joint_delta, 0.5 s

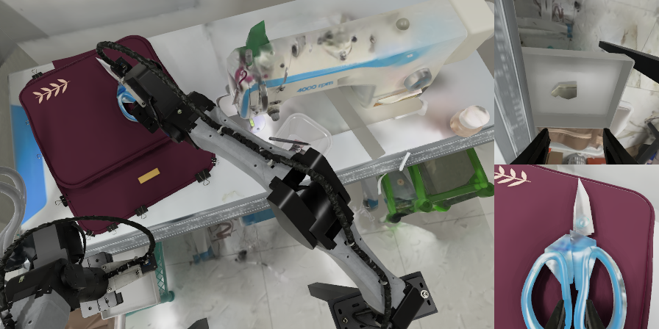R joints 33 145 126 -23 1 -1, 561 113 86, 64 40 -66, 55 -83 3, 21. L joints 6 81 42 -51 0 91, 205 272 25, 0 1 -100, -100 -8 0, 54. Camera 143 -10 751, 30 -7 -95, -29 -96 -1

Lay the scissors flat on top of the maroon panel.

R499503504496496501515 L500500500500500500501
